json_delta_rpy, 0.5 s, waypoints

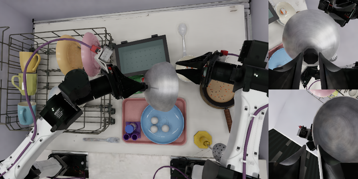R 401 -244 315, 33 90 -28, -81 12 -58, 22. L 353 -107 312, 39 -83 -40, -30 -53 80, 30. Camera 288 -206 876, 8 19 -98, 0 -98 -19

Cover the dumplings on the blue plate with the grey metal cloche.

{"right": {"position": {"x": -2.0, "y": -10.3, "z": -2.8}, "rotation": {"roll": 1.8, "pitch": 1.4, "yaw": -0.5}}, "left": {"position": {"x": -0.4, "y": -1.5, "z": 6.7}, "rotation": {"roll": -0.9, "pitch": -0.9, "yaw": -0.5}, "grip": 0.00}}
